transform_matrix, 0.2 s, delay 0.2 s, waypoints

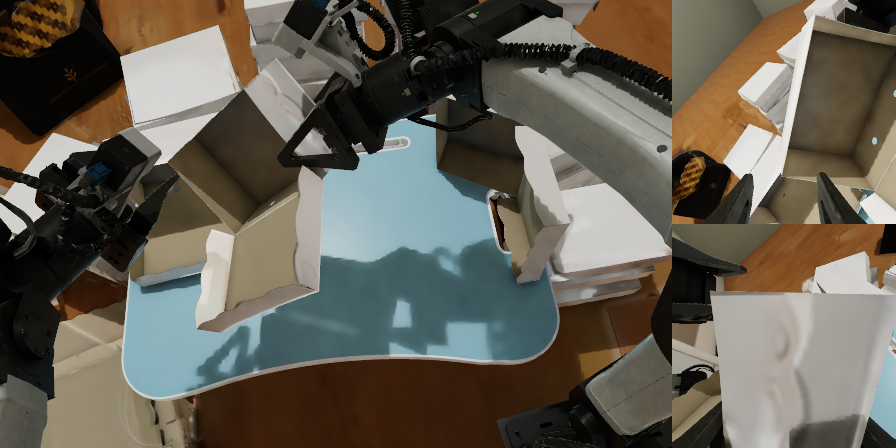R 335 9 246, 9 90 -43, 80 -32 -51, 74. L 332 160 270, 73 -59 -35, -68 -54 -50, 45. Camera 2 -6 697, 45 0 -89, -24 -96 -13
right matrix: 0.593 0.800 0.090 0.335 0.299 -0.322 0.898 0.009 0.748 -0.506 -0.430 0.246; gripper: 0.074
left matrix: -0.106 -0.676 0.729 0.332 -0.602 -0.540 -0.588 0.160 0.791 -0.502 -0.350 0.270; gripper: 0.045

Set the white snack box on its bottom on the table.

right matrix: 0.634 0.772 0.032 0.329 0.245 -0.241 0.939 0.007 0.733 -0.588 -0.342 0.243; gripper: 0.071
left matrix: -0.238 -0.677 0.696 0.333 -0.594 -0.466 -0.656 0.148 0.769 -0.569 -0.291 0.275; gripper: 0.044
